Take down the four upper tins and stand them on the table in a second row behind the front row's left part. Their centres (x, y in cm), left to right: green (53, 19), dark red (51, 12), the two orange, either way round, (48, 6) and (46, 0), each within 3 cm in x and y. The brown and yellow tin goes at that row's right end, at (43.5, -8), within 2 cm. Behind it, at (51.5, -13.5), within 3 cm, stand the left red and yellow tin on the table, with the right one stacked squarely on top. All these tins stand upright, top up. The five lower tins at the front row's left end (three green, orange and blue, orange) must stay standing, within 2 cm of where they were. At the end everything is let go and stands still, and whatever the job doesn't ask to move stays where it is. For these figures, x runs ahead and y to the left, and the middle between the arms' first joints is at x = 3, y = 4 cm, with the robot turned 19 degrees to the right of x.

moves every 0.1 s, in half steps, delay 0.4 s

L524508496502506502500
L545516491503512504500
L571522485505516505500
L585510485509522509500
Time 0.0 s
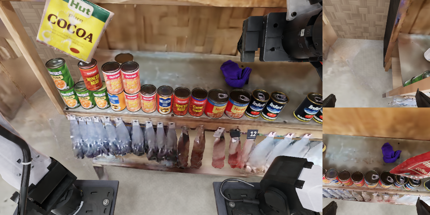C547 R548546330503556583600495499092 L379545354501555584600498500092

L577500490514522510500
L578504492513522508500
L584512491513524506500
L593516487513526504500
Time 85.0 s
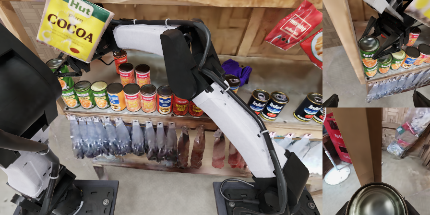C547 R419585367410533473472501596056 L416569337528547584595499469085

R522462539500500514490
R530478548496502513490
R526480565496512513490
R519474572498520512490
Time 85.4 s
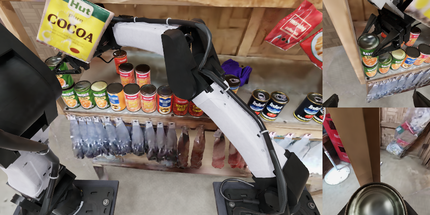C547 R419583367410534474473501596054 L416569337528547584595499469085

R511480573499532506490
R506498578498540498490
R510530579495546491490
R513544583499550492490
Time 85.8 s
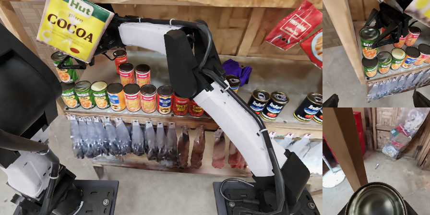C547 R421582375407530478477500597054 L416569337528547584595499469085

R514544567499540492490
R516518550502536498490
R510480537509532507490
R510496525507526505490
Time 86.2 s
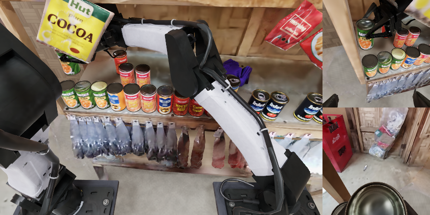C547 R421584384405530495495499600054 L416569337528547584595499469085

R511498519503520504490
R506488513505514503490
R504486510505510503490
R501484506505506505490
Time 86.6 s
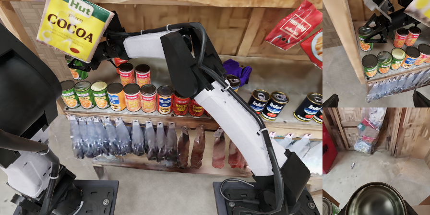C547 R422596391407534511512500599054 L416569337528547584595499469085

R501490504505504505490
R501498504
R500506502
R500510502502502502490
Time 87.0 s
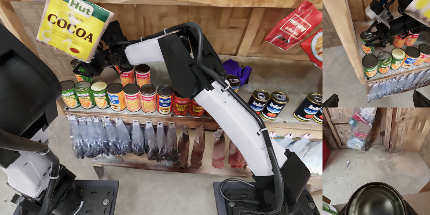C547 R423602393408536518519501598054 L416569337528547584595499469085

R502516502
R502516502
R500512502
R500510502500502502490
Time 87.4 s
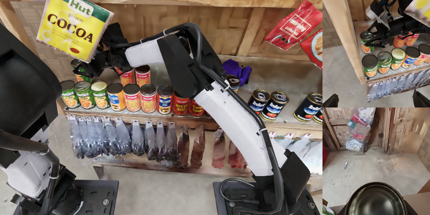C547 R423602393408534519520500598054 L416569337528547584595499469085

R500504502
R500498500
R500496500
R502496500
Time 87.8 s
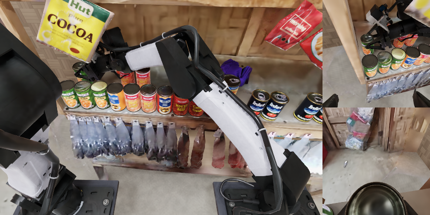C547 R423606393408535519521501598054 L416569337528547584595499469085

R502494500
R502496500
R502494500
R502496500
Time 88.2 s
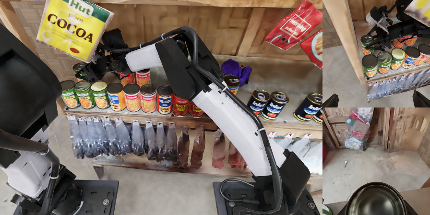C547 R423607393408535520521501598054 L416569337528547584595499469085

R502496500
R502496500
R502496500
R502496500
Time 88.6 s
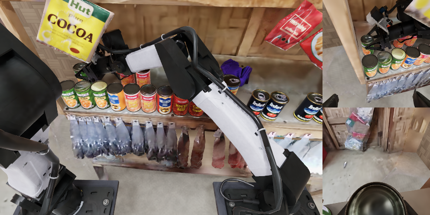C547 R423607394408534520522501598054 L416569337528547584595499469085

R502496500
R502496500
R503466506504500501515
R506438511507502505515
R512414510509502507510
R516392510511502508500
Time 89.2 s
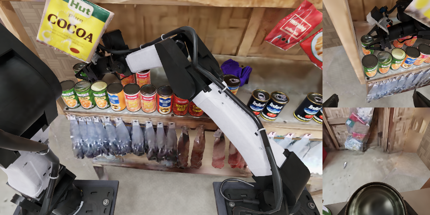C547 R423607393408534520522501598054 L416569337528547584595499469085

R510376511512500510500
R506374515514500510500
R493424517507500503500
R477460520502498500500
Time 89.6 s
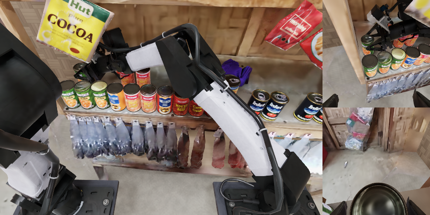C547 R424604393408534520522501598068 L416569337528547584595499469085

R477450534504508501500
R483462547504516499500
R500444555504530501500
R511410559507540507500
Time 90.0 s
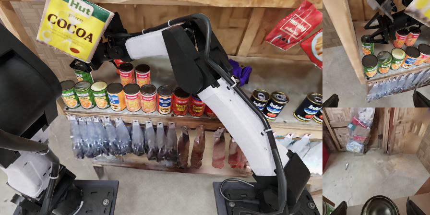C547 R424592393408534520521501598068 L416569337528547584595499469085

R520416564505548507500
R527418567505554509500
R534442563503556506500
R540462561501558504500
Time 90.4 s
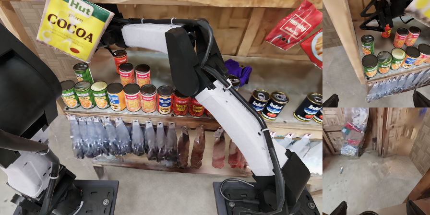C547 R423583398410534528529498596068 L416569337528547584595499469085

R545462558501558506500
R549466555501558508500
R553466552504558510500
R556464550504558510500
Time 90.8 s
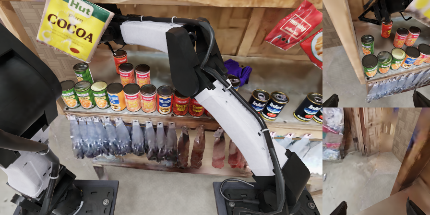C547 R427581407420536548551498586068 L416569337528547584595499469085

R551488543501552506500
R546510537500546502500
R541534532498540498500
R532536525498532498500
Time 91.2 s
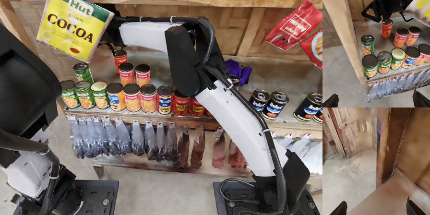C547 R432583413434538565570498572068 L416569337528547584595499469085

R548528533494536499500
R563524539492544499500
R552518536494536501500
R548498525492530503500
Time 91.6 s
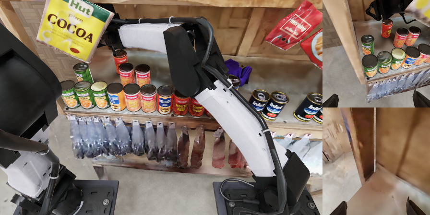C547 R439585418451539578584497554068 L416569337528547584595499469085

R552494512484526500500
R543490514488520504500
R529480520497516509500
R523486519499510506500
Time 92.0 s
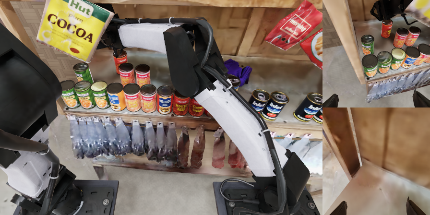C547 R446588420465543583591497540068 L416569337528547584595499469085

R520494513496508503500
R518498511496506503500
R514496512496506503500
R514498512496504503500
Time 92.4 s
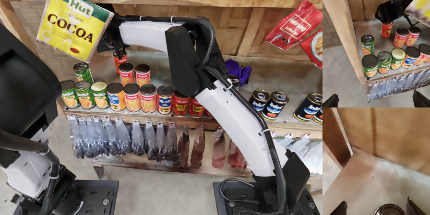C547 R451593418473553580594497533068 L416569337528547584595499469085

R512498514496504503500
R511498517
R506500515497502505500
R506500515
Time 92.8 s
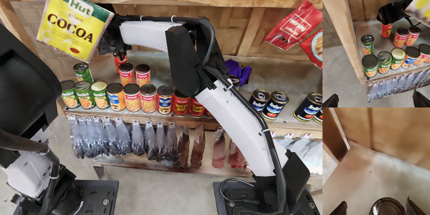C547 R453595417476557578595496532068 L416569337528547584595499469085

R502498516499502506500
R503498518501502506500
R503498518501502506500
R503496518501502506500
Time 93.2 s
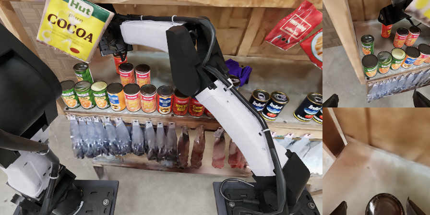C547 R454596417477560577595495532068 L416569337528547584595499469085

R501498518501502506500
R502502514
R501512508
R500516502
R498510500
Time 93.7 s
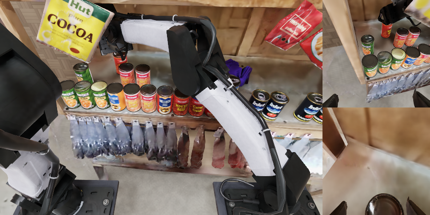C547 R454596417477560577595496532068 L416569337528547584595499469085

hold
R500496500
hold
R500496500
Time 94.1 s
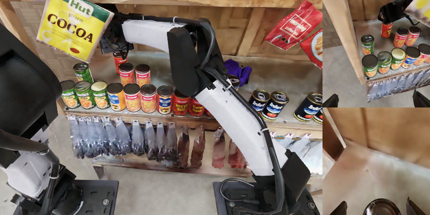C547 R455596419476559577595498531068 L416569337528547584595499469085

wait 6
R507514493491498495500
R514532488483496493500
R518514483483494497500
R519496481488492500500
R514510484490492500500
R506514485491494497500
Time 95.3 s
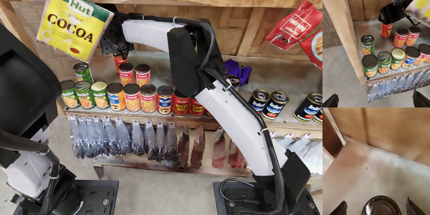C547 R456597418477562575595497532068 L416569337528547584595499469085

R501506492
R499508494
R499514494498496498500
R501522494
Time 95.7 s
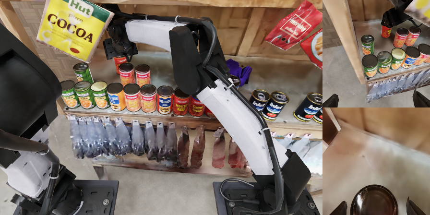C547 R458602416477568569594497534068 L416569337528547584595499469085

R501526494497498496500
R503526493497498494500
R500528500497498496500
R497532505500498498500
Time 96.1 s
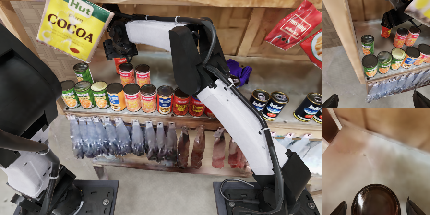C547 R458603416476569568594498535068 L416569337528547584595499469085

R495532507
R495524507
R497514505
R497504505
R499504504
